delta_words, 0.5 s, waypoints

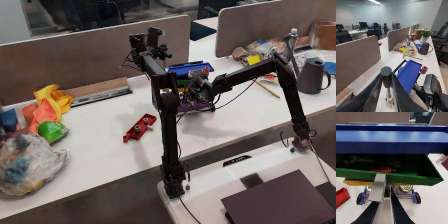R 118 776 1207, -24 43 87, 96 0 27, 12. L -16 575 1237, 55 18 82, 83 0 -56, 20. Camera 930, 0 60 80, 100 0 0

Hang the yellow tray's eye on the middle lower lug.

R down 1 tipaway 0 close 12 L down 35 tipnear 1 close 15
